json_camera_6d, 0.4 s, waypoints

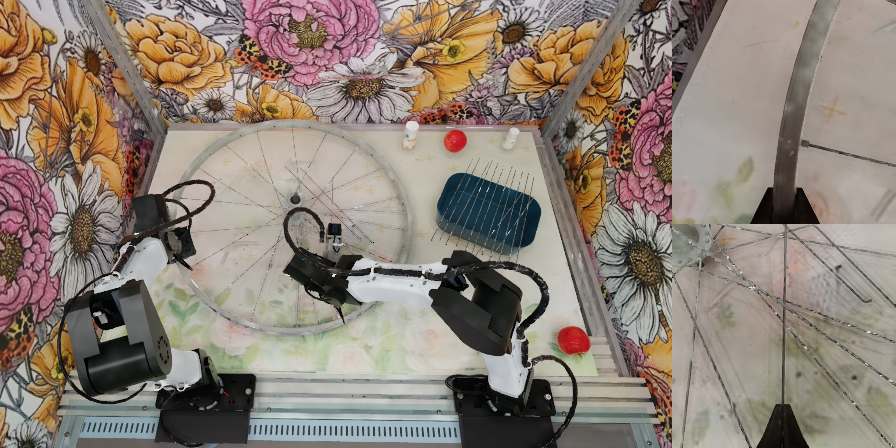R -13 102 958, -4 -11 99, 100 5 5, 1. L -380 56 962, -23 7 97, 93 -29 24, 13. Camera 928, -1 -51 -86
{"right": {"position": [-0.013, 0.102, 0.958], "rotation": [0.056, -0.992, -0.111, 0.998, 0.050, 0.049], "gripper": 0.001}, "left": {"position": [-0.380, 0.056, 0.962], "rotation": [-0.296, -0.955, 0.004, 0.928, -0.286, 0.239], "gripper": 0.013}}

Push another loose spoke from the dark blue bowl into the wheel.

{"right": {"position": [-0.021, 0.105, 0.967], "rotation": [0.041, -0.994, -0.103, 0.997, 0.034, 0.068], "gripper": 0.000}, "left": {"position": [-0.380, 0.056, 0.962], "rotation": [-0.295, -0.955, 0.004, 0.928, -0.286, 0.239], "gripper": 0.008}}
